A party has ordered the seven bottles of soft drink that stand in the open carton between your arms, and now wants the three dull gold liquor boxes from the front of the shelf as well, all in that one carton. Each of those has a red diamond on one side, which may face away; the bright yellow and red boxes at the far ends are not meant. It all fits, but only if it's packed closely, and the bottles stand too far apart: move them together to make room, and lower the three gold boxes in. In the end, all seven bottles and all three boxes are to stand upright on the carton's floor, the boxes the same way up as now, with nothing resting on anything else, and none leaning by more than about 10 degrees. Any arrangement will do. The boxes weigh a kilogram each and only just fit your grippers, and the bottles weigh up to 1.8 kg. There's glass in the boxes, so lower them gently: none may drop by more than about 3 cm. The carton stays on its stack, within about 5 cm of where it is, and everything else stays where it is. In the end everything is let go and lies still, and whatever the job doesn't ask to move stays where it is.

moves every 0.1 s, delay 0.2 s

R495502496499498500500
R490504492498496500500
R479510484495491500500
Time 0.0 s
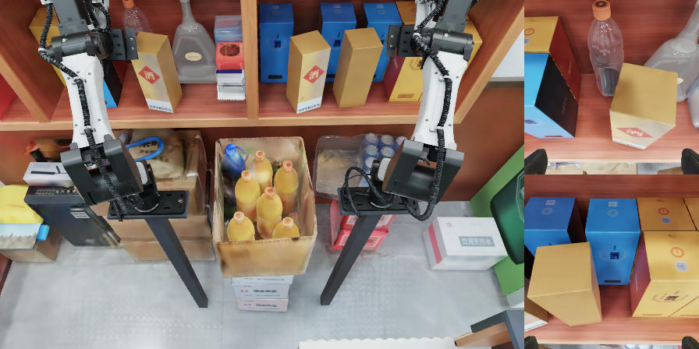C557 R587641444499552585600498502094 L409642440497554584600502502094

R469515476492487500500
R468514474493486500500
R466515471492485499500
R464517470491484499500
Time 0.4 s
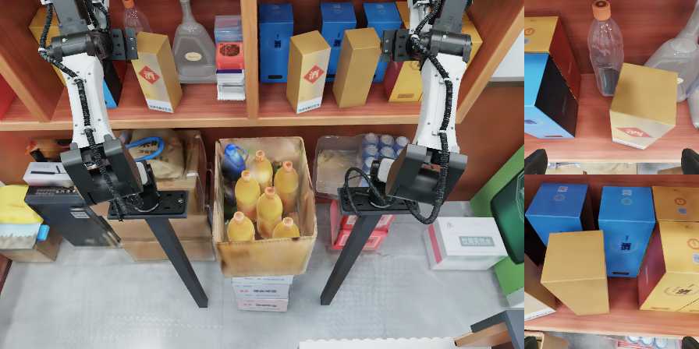C557 R582644440494556582600498508094 L409642440497554584600502502094

R463519470490484500500
R465520468490485499500
R468520467490486498500
R470520468490487497500
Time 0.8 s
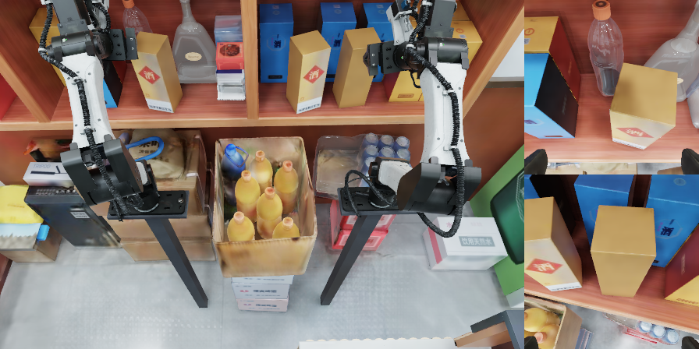C557 R570647433481562576597499526094 L409642440497554584600502502094

R472521469490489497500
R474522469490491497500
R477522471491492497500
R479523474491494496500
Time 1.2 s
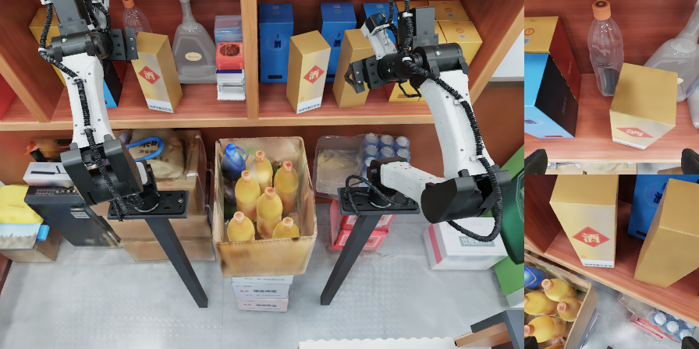C557 R559651425469567567590499543094 L409642440497554584600502502094

R479524476492495496500
R479525478492495496500
R480526480493496495500
R480527483494496495500
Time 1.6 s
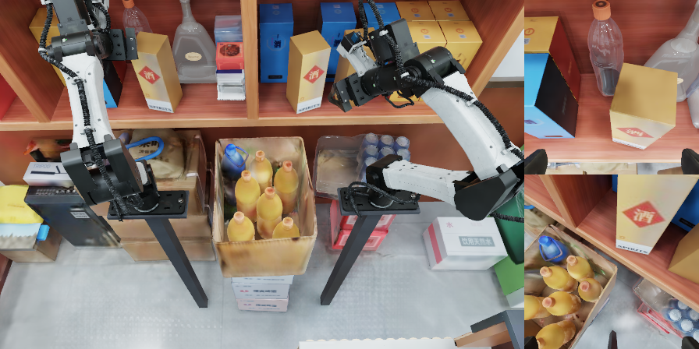C557 R546659414460574554580500560094 L409642440497554584600502502094

R478529484494495494500
R476529486495496495500
R473526488496495496500
R470524489497494497500
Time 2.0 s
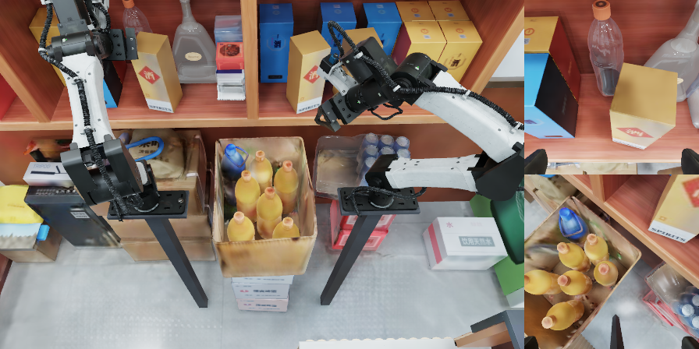C557 R538668406459581542571500570094 L409642440497554584600502502094

R479515496
R477515495499497500500
R474517492499495500500
R468522487498492499500
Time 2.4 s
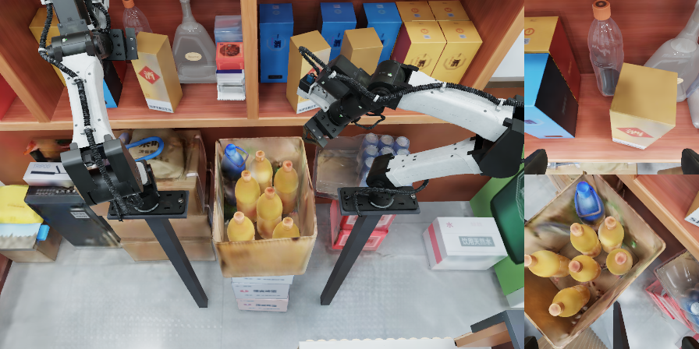C557 R531676401461586534565499576094 L409642440497554584600502502094

R475517492499495499500
R477514493499496500500
R479511494500496501500
R479511492499495500500
